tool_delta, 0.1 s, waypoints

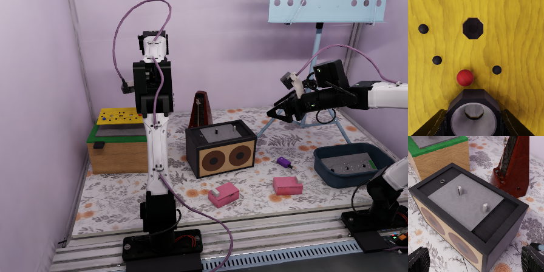R 219 438 880, -79 42 44, 49 0 87, 60. L -187 491 977, -25 97 4, -9 -7 99, 32. Camera 688, 0 52 85, 100 -1 0

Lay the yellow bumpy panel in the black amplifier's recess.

R498501500499499499501 L496499496497499507490
